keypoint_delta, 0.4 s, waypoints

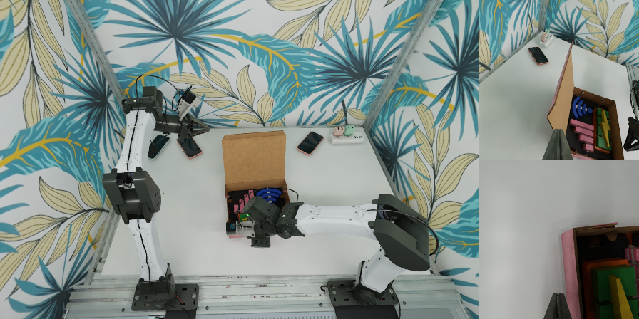R 15 795 301, -46 87 14, -2 -17 99, 0. L -122 548 570, 89 40 20, 32 -25 -91, 0. Camera 859, -1 78 62, 100 2 0

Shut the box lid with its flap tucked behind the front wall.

R501502499501500500501500500 L502577524504496482505502481
